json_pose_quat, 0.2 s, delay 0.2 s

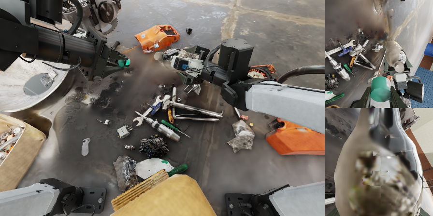R 438 -52 189, 67 68 -30, 60 -26 76, 75. L 338 123 283, 45 -58 -68, 48 -49 73, 27. Camera 54 0 563, 47 3 -88, 3 -100 -2
{"right": {"position": [0.438, -0.052, 0.189], "rotation": [0.039, 0.530, 0.609, 0.590], "gripper": 0.075}, "left": {"position": [0.338, 0.123, 0.283], "rotation": [0.384, 0.854, 0.332, 0.113], "gripper": 0.027}}

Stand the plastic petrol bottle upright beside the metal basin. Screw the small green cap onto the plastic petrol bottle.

{"right": {"position": [0.437, -0.051, 0.189], "rotation": [0.037, 0.528, 0.609, 0.590], "gripper": 0.064}, "left": {"position": [0.346, 0.089, 0.298], "rotation": [0.435, 0.826, 0.349, 0.082], "gripper": 0.016}}
